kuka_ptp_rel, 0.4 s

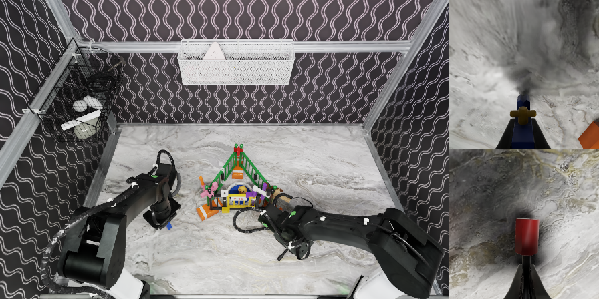R joints 49 92 46 -45 17 94, 194 -160 18, 21 -21 -95, -71 -70 0, 7. L joints -11 90 52 -51 -2 -61, 255 260 44, 4 4 -100, 76 -65 0, 16. Camera -125 56 891, 63 1 -78, 0 -100 -1

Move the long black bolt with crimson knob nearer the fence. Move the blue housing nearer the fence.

R: PTP_REL {A1 0.01, A2 0.13, A3 -0.02, A4 0.16, A5 0.01, A6 0.01}
R: GRIP(0.0)
L: PTP_REL {A1 -0.08, A2 -0.01, A3 -0.21, A4 0.19, A5 0.00, A6 -0.08}
L: GRIP(0.5)
